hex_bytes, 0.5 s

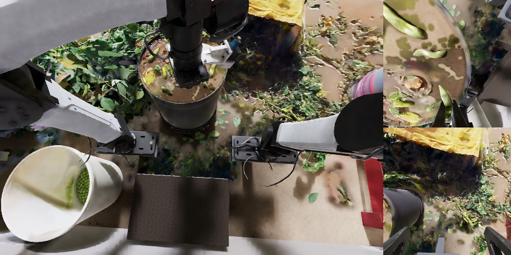R 281 250 353, 0 89 46, 100 2 -3, 95. L -18 373 220, -1 100 -1, 30 -1 -96, 9. Camera 745, -2 96 27, 100 3 0

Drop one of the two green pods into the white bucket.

80080080080080080000052F4CE7EA7EC80C4F9ED2
